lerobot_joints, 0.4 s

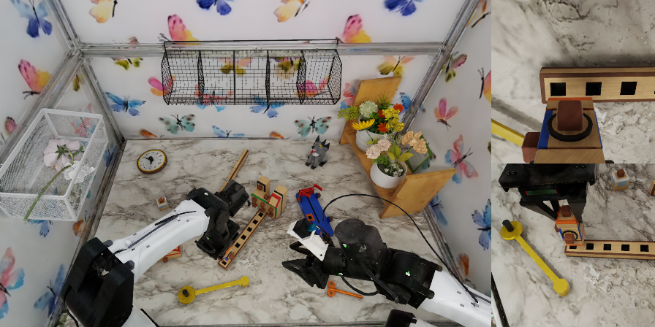R joints 50 50 42 -27 -10 1, 156 -46 209, 34 75 -56, 87 -48 -12, 49. L joints -39 89 67 -63 3 -93, 222 121 108, 6 -9 -99, 80 -59 10, 31. Camera -120 62 867, 65 0 -76, -1 -100 0
{"right_j1.pos": 49.7, "right_j2.pos": 49.9, "right_j3.pos": 42.4, "right_j4.pos": -26.8, "right_j5.pos": -10.3, "right_j6.pos": 1.0, "right_grip.pos": 52, "left_j1.pos": -39.3, "left_j2.pos": 89.2, "left_j3.pos": 67.4, "left_j4.pos": -62.6, "left_j5.pos": 3.0, "left_j6.pos": -92.7, "left_grip.pos": 33}

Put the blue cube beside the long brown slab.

{"right_j1.pos": 49.7, "right_j2.pos": 49.9, "right_j3.pos": 42.4, "right_j4.pos": -26.8, "right_j5.pos": -10.3, "right_j6.pos": 1.0, "right_grip.pos": 52, "left_j1.pos": -39.3, "left_j2.pos": 89.1, "left_j3.pos": 66.9, "left_j4.pos": -63.8, "left_j5.pos": 2.4, "left_j6.pos": -92.7, "left_grip.pos": 16}
